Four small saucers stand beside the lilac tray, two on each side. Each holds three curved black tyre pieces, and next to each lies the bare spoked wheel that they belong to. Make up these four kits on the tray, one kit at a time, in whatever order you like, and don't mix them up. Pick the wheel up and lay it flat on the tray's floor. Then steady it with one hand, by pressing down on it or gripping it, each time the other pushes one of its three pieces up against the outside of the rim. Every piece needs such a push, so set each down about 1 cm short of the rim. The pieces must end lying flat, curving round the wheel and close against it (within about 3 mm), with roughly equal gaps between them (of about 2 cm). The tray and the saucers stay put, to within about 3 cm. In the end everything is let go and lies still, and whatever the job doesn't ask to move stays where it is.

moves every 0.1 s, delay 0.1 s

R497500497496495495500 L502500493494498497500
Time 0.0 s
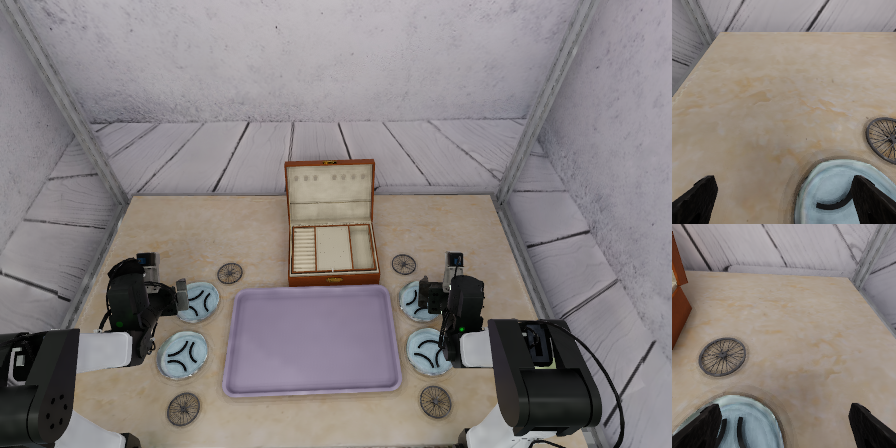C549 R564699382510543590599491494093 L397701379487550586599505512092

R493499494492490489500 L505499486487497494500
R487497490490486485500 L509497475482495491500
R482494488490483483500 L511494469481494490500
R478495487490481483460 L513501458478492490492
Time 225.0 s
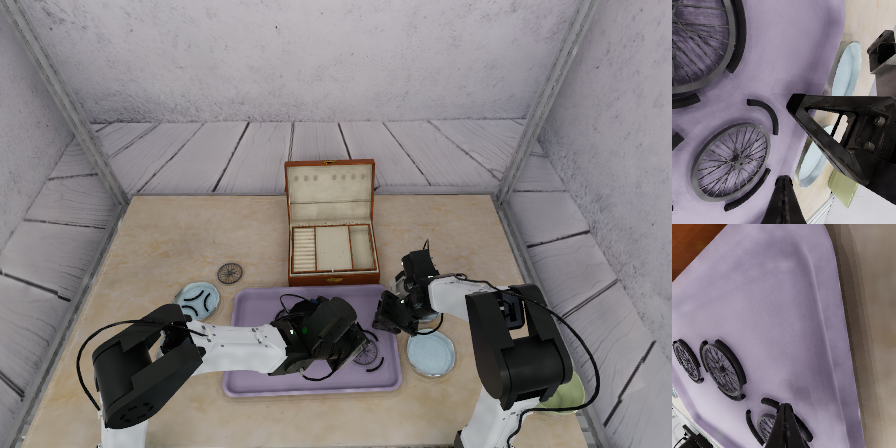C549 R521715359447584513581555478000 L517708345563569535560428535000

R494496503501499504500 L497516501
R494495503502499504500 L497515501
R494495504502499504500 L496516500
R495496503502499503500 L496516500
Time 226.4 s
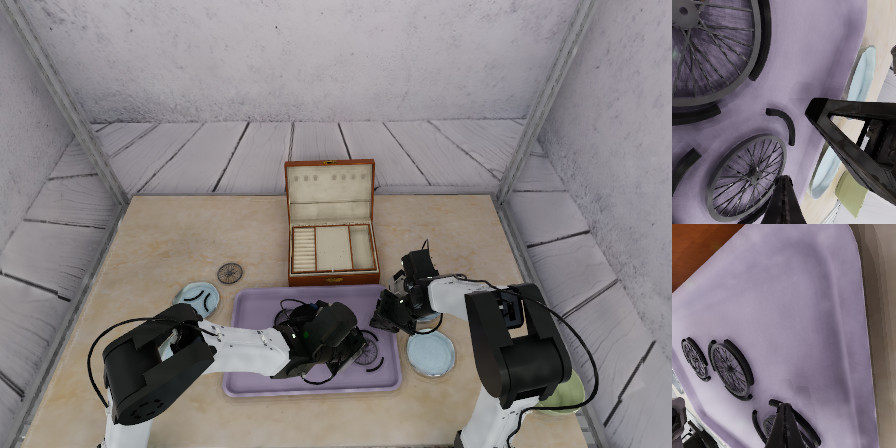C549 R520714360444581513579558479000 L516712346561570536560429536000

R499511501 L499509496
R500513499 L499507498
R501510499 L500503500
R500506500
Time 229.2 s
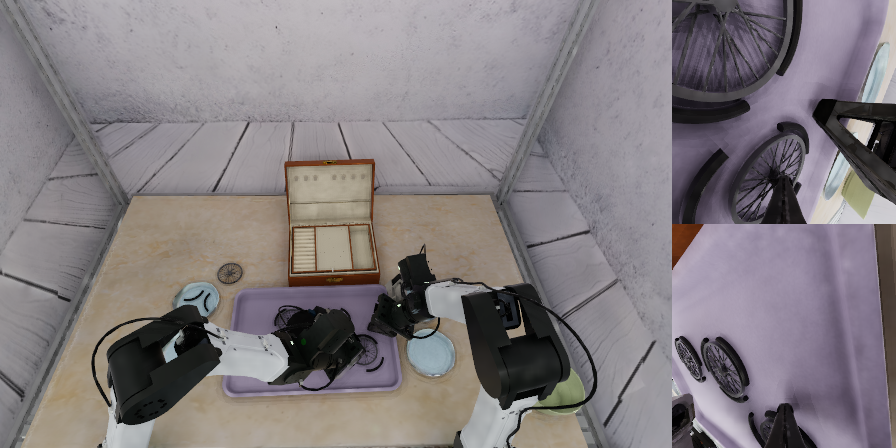C549 R519716359444582513579558478000 L515716344561570536560429536000

R507471493503499501500 L489519491495501507500
R515480479 L489519491495501507500
R521488468500499500500 L489519492495501507500
R523495461498498499500 L489519491495501507500
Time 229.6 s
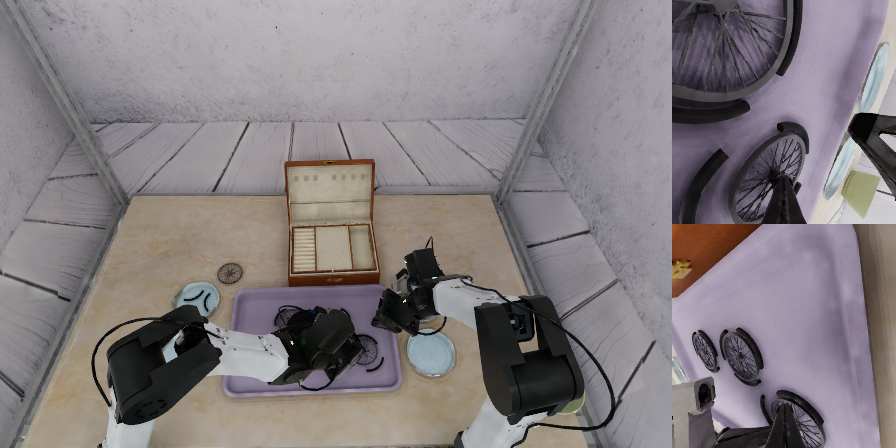C549 R521710357444581515578558479000 L515716344561570536560429536000

R514496459 L489519491495501507500
R506496458 L489519491495501507500
R501495457502497501500 L489519492495501507500
R499495459502498501500 L489519492495501507500
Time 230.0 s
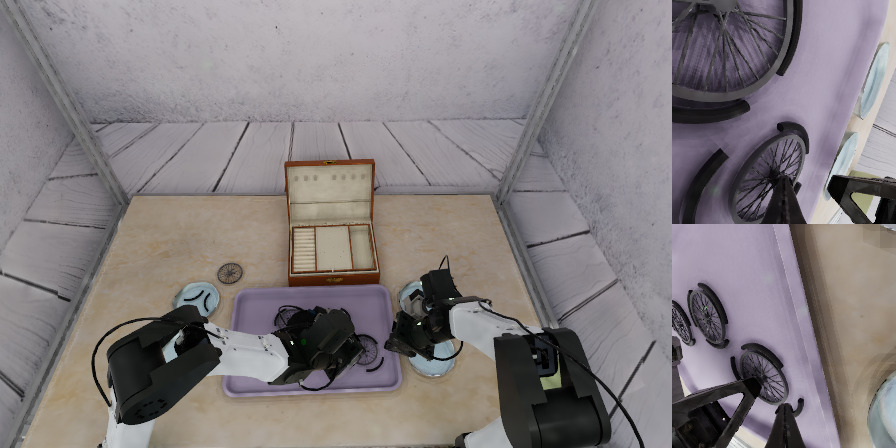C549 R527711343445583512579556476000 L515716344561570536560429536000

R491501467502498501500 L489519491495501507500
R484508474 L489519491495501507500
R487512488 L489519491495501507500
R494512501503502501500 L489519491495501507500
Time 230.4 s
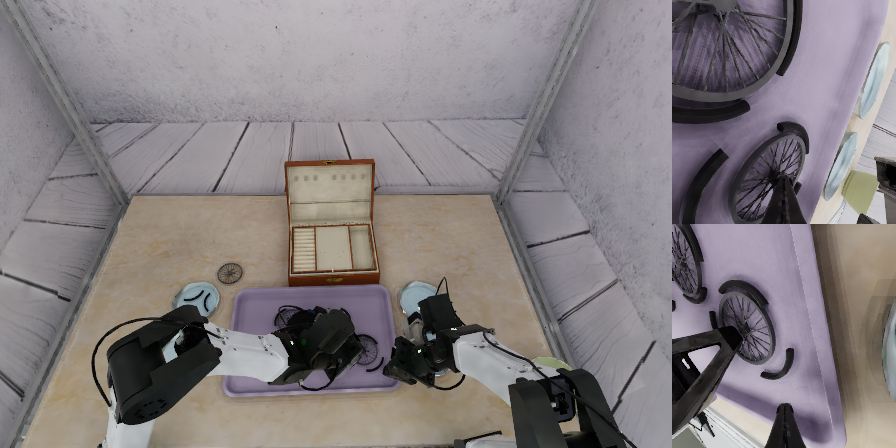C549 R524714330444582509580557479000 L515716344561570536560429536000

R499508510505503500500 L489519491495501507500
R500507510505502500500 L489519491495501507500
R500503509505502500500 L489519492495501507500
R501502507503501499500 L489519492495501507500
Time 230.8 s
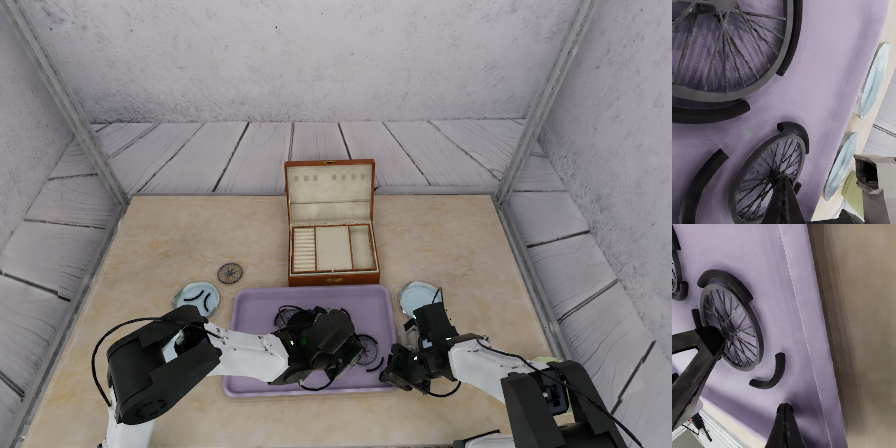C549 R523717330443581511579558478000 L515716344561570536560429536000

R502502504 L489519492495501507500
R503502502 L489519491495501507500
R503502501 L489519491495501507500
R503502501 L489519491495501507500
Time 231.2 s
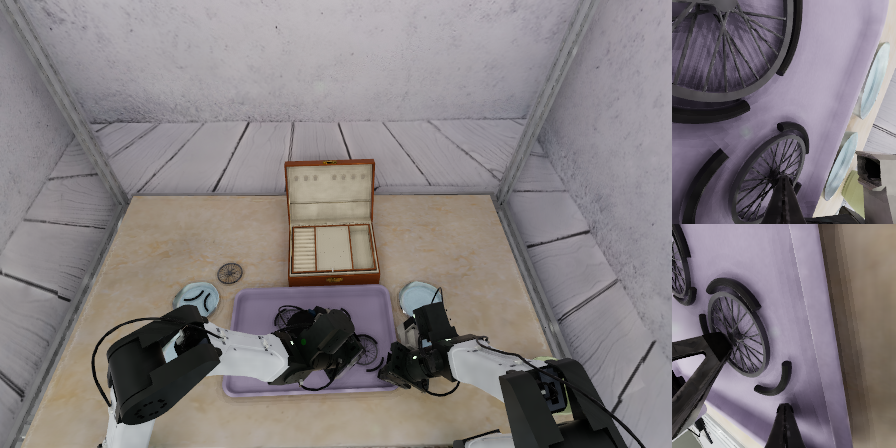C549 R523717331442580512578559479000 L515716344561570536560429536000

R500498508502501497500 L489519491495501507500
R497494515503501498500 L489519491495501507500
R495494518503501498500 L489519491495501507500
R494494518503501499500 L489519491495501507500
R493495517504501499500 L489519491495501507500
R492495516503501500500 L488519492495501507500
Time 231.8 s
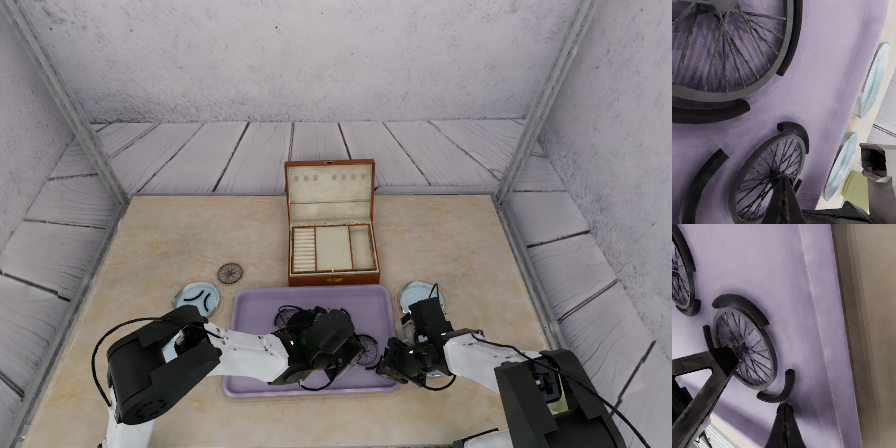C549 R522717334444582513579558479000 L515716344561570536560429536000

R493495515503501500500 L488519492495501507500
R494494514503501500500 L489519491495501507500
R493494514504500500500 L489519490495501507500
R493494515505500500500 L489519490495501507500
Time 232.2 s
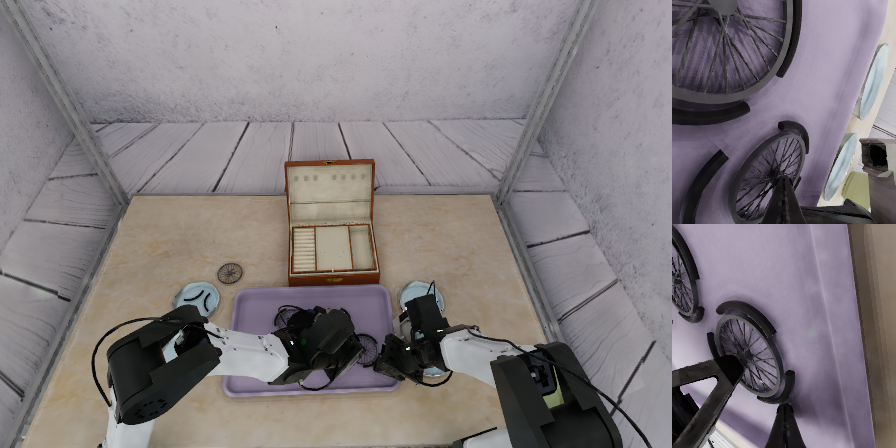C549 R520717335444582512579557477000 L515716344561570537560429536000

R498495506504499501500 L489519491495501507500
R503496498503499501500 L489519491495501507500
R505495495503499501500 L493513493496502504500
R506495491503499501500 L497507495497502502500
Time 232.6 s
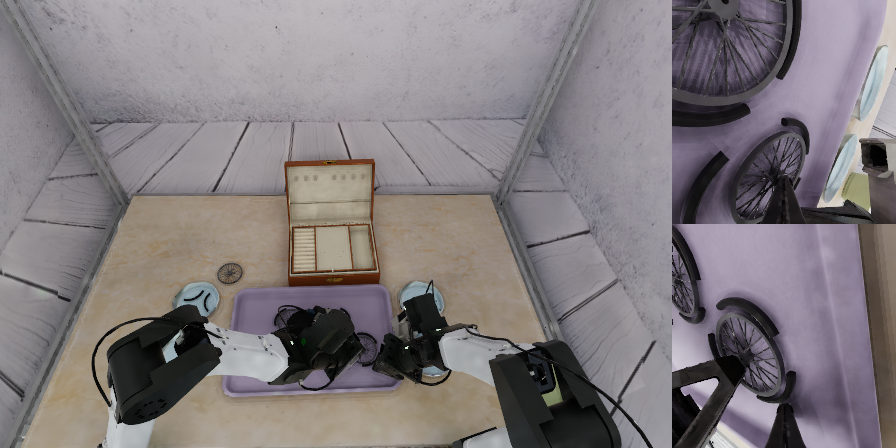C549 R520717335444582512579557478000 L514716344561570537560429536000

R505485496503499501500 L501501497499502500500
R503476501505498502500 L504496498500502498500
R501470503505498502500 L507491500501502496500
R499467504504498502500 L510486502502502494500
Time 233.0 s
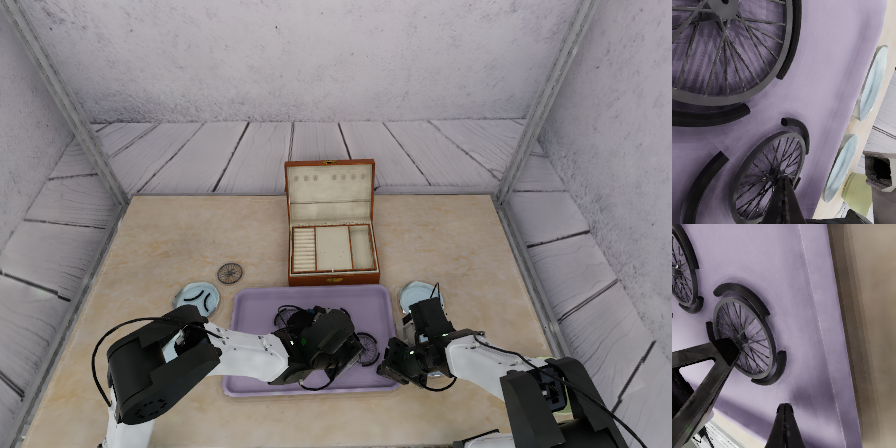C549 R522715333444582513579557478000 L515716344561570537560429536000

R498474503503498502500 L510486502502502494500
R499483502502498502500 L510486502502502494500
R499489500 L510486502502502494500
R498490502502499502500 L510486501502502494500
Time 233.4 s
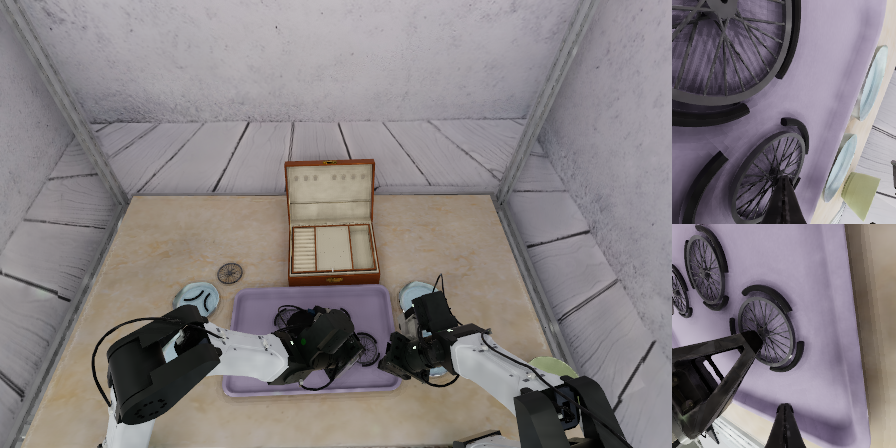C549 R522710333444582514579558479000 L515716344561570537560429536000

R497489503503499502500 L510486501502502494500
R497489504503499503500 L510486502502502494500
R497489505503499502500 L509487502502501495500
R497492504502499502500 L508487503503501495500
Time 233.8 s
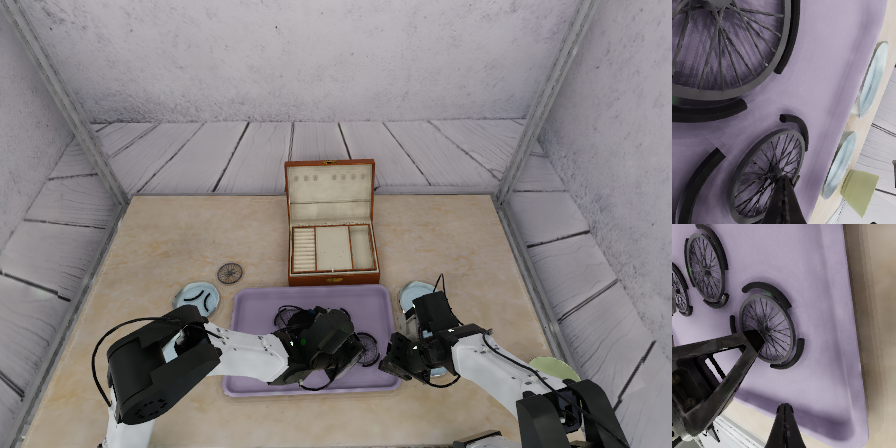C549 R522709333444581514579558479000 L515716344562570536560428536000

R498495502 L507488503503500496500
L505490504502500497500
L503492503
L503493502
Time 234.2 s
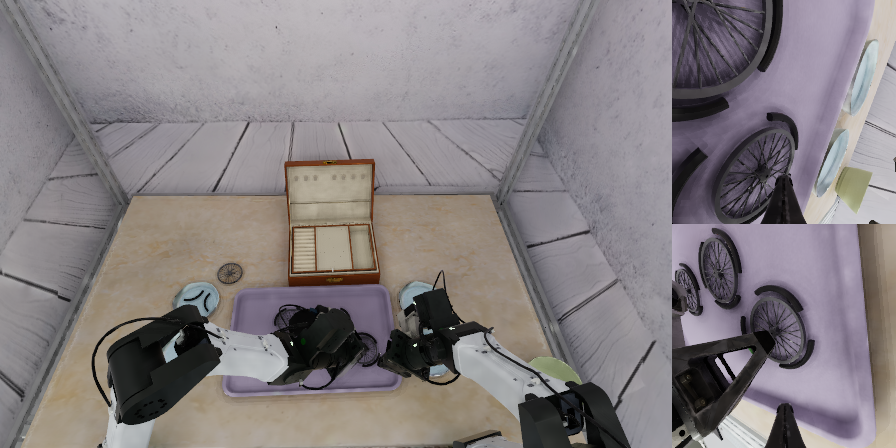C549 R522708334443581515578559481000 L516714344564568537558426535000

L503493502
L503493502
L502494502
L502494502
L501495501
L501496501
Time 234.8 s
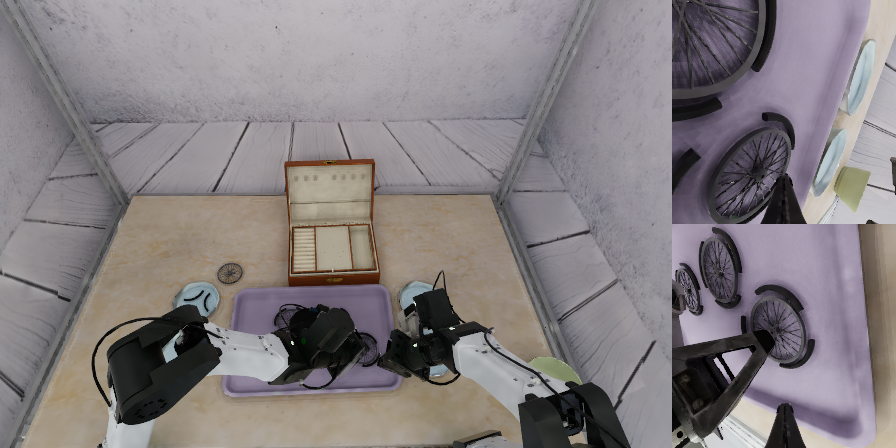C549 R522708334442580515578559481000 L517714345564567537558426534000

L501497500
L500497500
L500498500
L499498500
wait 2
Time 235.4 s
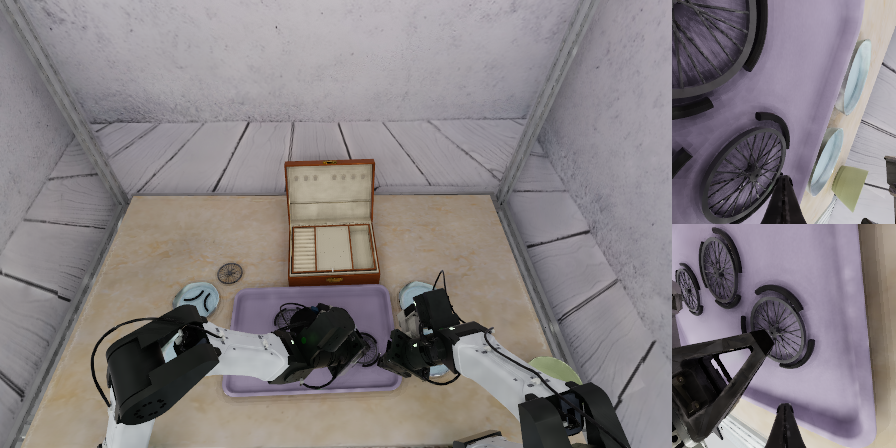C549 R522708334442580515578559481000 L517713345565567537557425534000

hold
L499502500
R502494500 L501497501501500499500
R504489500 L504492502502499497500
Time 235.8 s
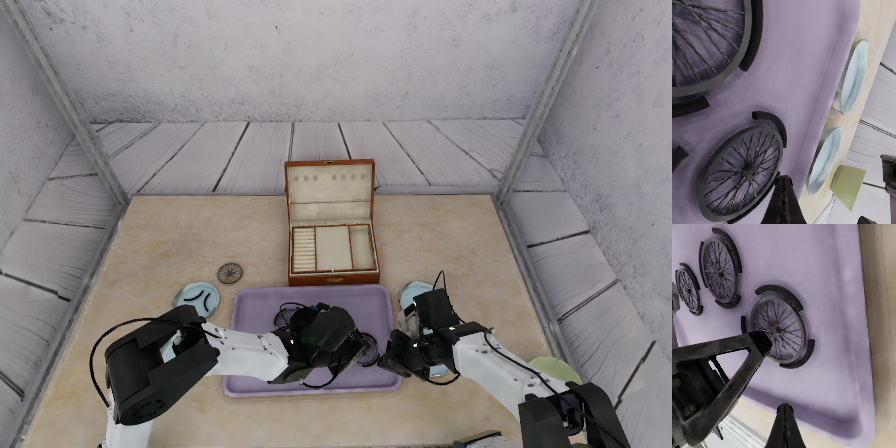C549 R522707334442580515578559481000 L517712345565566537557425534000

R507484499 L504486502502499497500
R508484496 L503481503502499497500
R510488492 L502477504
R510492490498498500500 L501477503
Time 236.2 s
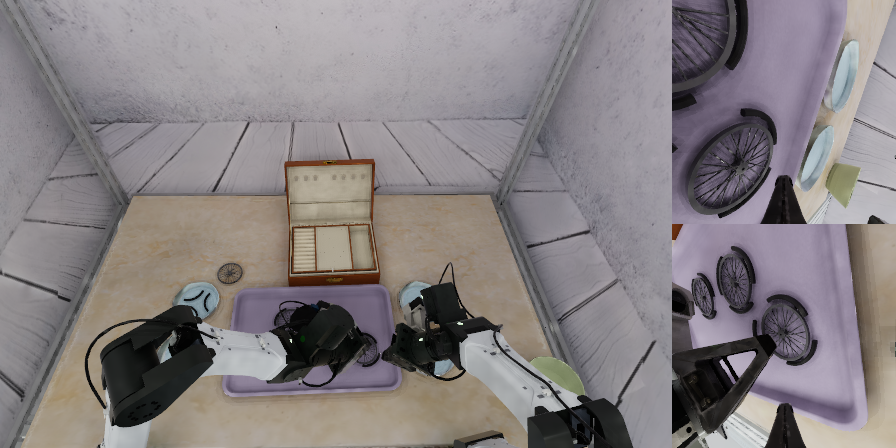C549 R524702335443580518578560481000 L518709345566564538555424533000

R500496498500495500500 L493485501498495503500
R488497508502492500500 L483494499494490508500
R477499520503490501500 L472502498492486510500
R470502528504490501500 L466506497492485510500
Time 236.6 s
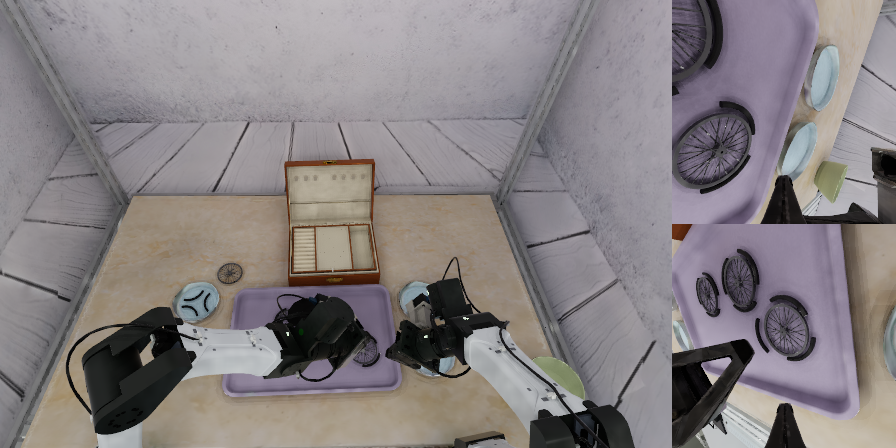C549 R524700336442580517578560484000 L516702346565565540555424536000

R470504531505492501500 L464508497493485510500
R474513528507493502500 L459517496493485510500
R480519523507494502500 L456526495493485511500
R485524518506495501500 L457530495493485511500
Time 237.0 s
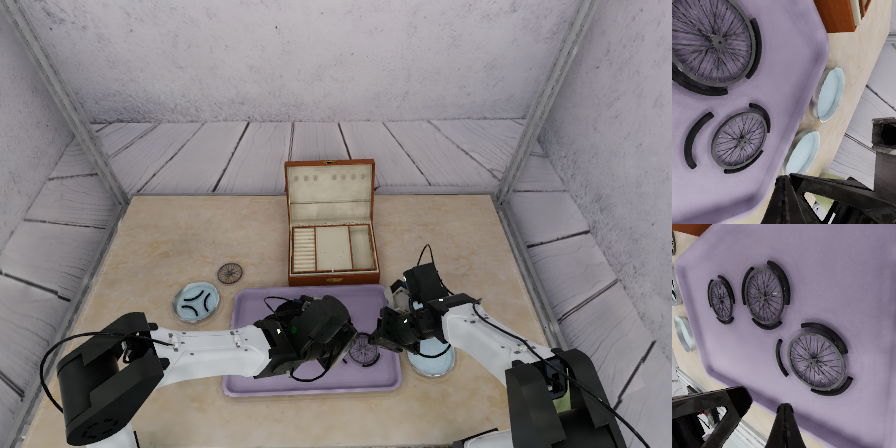C549 R516702344440579514579561494000 L509700345556571543554429545000

R489517512505496501500 L469524496495489509500
R493514506505496501500 L478522498497492506500
R496513501505495501500 L484522500498494504500
R497516497503495501500 L486524500499495503500
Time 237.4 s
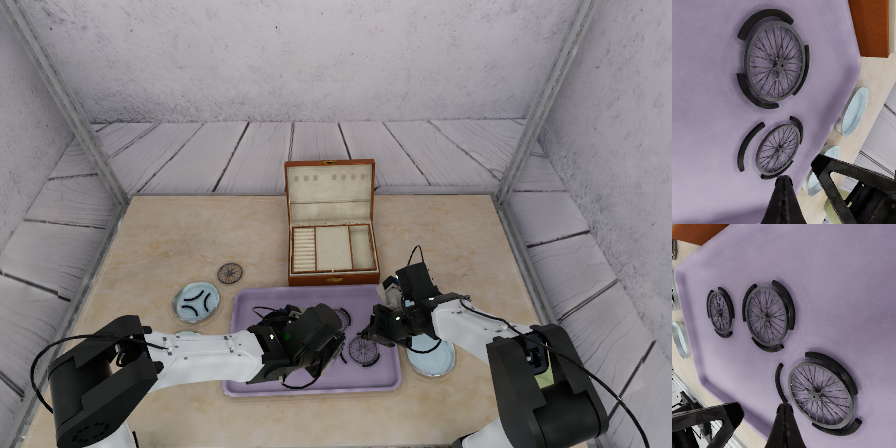C549 R513706349439577516578562500000 L502705343548576544555435553000

R498518495502495500500 L489523501499496502500
R498516495501495500500 L491522502500496502500
R498513495501496500500 L492520502500497502500
R498511495 L492523502499497503500
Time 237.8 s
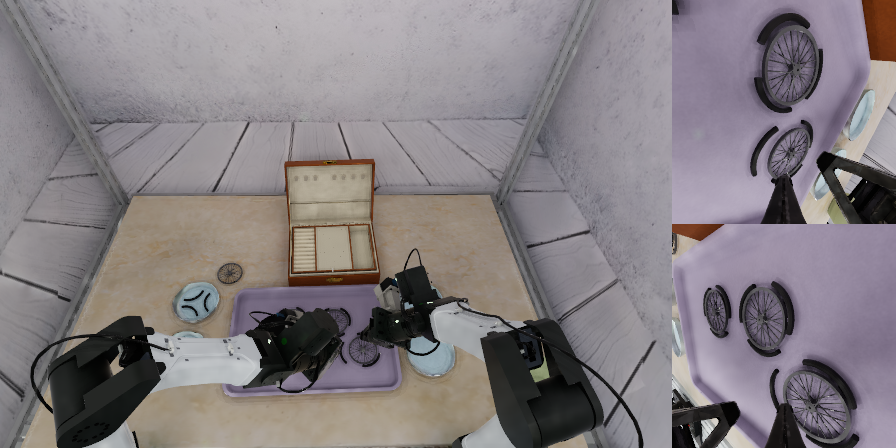C549 R513709349438577517578562505000 L500707342548576544554435553000

R499510494 L491526502499497503500
R499509494 L491528502498497504500
R499510493 L490527501498497504500
R499510493 L491523502498497504500
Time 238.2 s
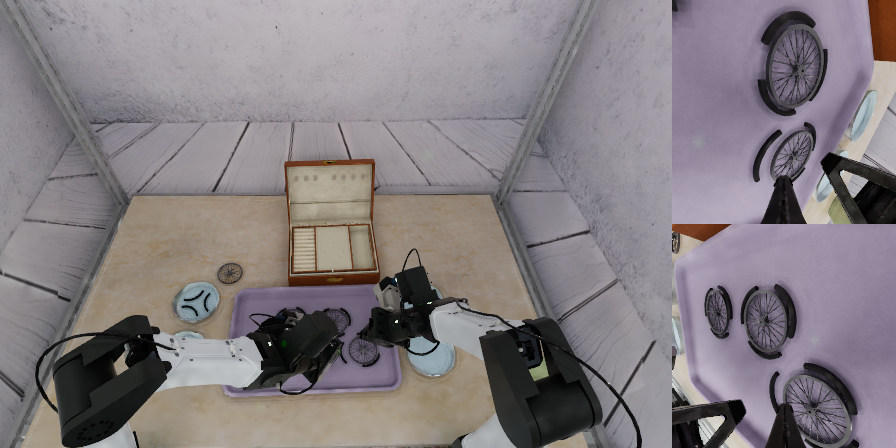C549 R513709350438576517578562507000 L500710342548575545554434553000

R500509493 L491520502499497503500
R499504496 L491520501499497504500
R499501498 L490520501498497504500
L490520501498497504500
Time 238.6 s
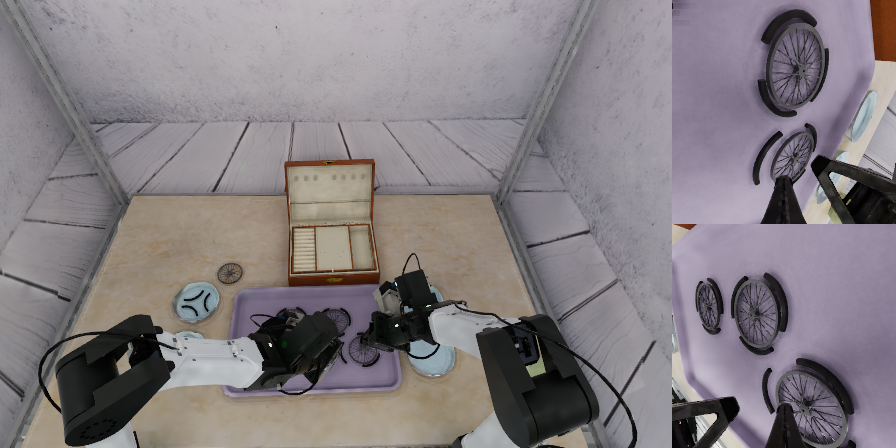C549 R513711348438577515578562506000 L501710343549575545553434552000

L490518501498497504500
L494510501499497502500
L498502502
hold
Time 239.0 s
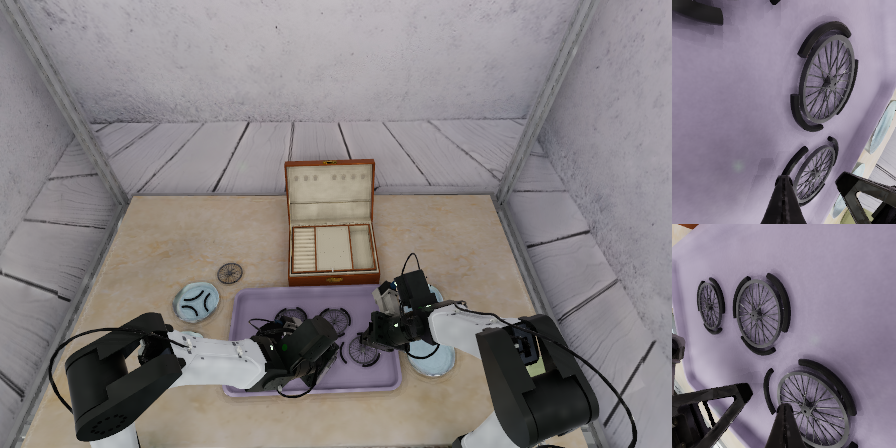C549 R513711348437576515578562506000 L498715342545577545555437555000

hold
hold
hold
R499505499 L496504501
R499509499 L492508502
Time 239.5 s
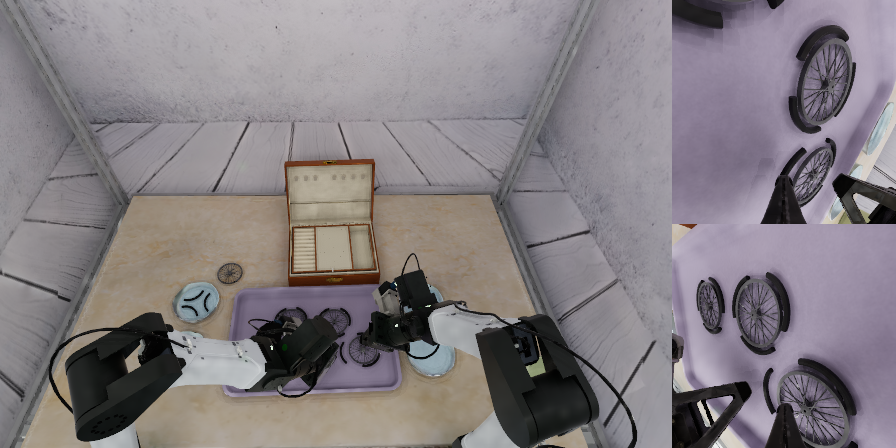C549 R513711348437577515578562506000 L498715343545577545554436555000

R499509500 L493510501
R500505502 L497510500
R500500503 L502506499
R500499503 L503503499
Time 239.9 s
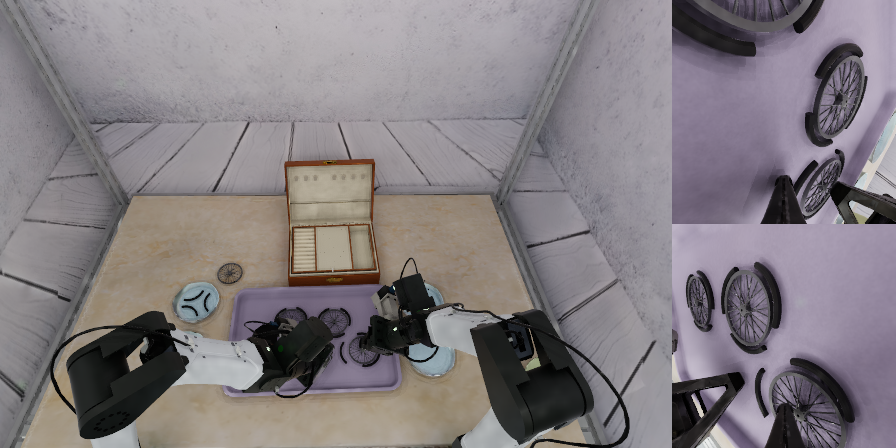C549 R513714347438577514578562506000 L496718344544577546553437556000

R501499502 L502502498
R501499502 L501503497
R504503499500501500500 L501503497
R507508496499501499500 L500504497
